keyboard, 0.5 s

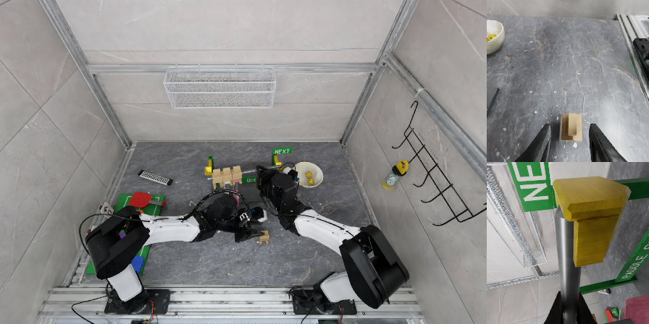R 56 669 521, -37 18 91, -1 98 -20, 12. L 57 785 343, 86 51 8, 9 0 -100, 39. Camera 890, 0 77 64, 100 0 0

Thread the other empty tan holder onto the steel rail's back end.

R> x12 L> d8 f9 s1 e1
